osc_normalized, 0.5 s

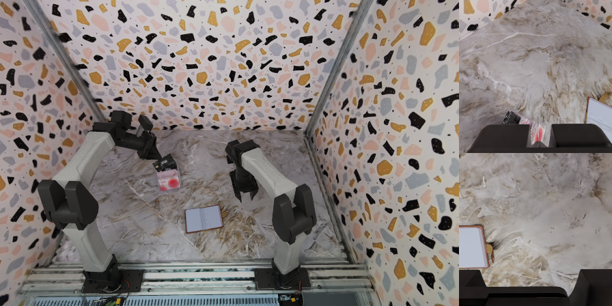R 254 -180 128, 0 -6 -100, 20 -98 6, 40. L 413 179 191, 27 -71 -65, -82 -53 23, 0. Camera -123 -90 870, 64 -3 -77, -2 -100 2

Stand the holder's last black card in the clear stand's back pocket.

[0.002, -0.002, -0.001, 0.000, 0.000, 0.000, -0.09, 0.306, 0.035, -0.064, 0.213, -0.162, -0.345, 1.00]
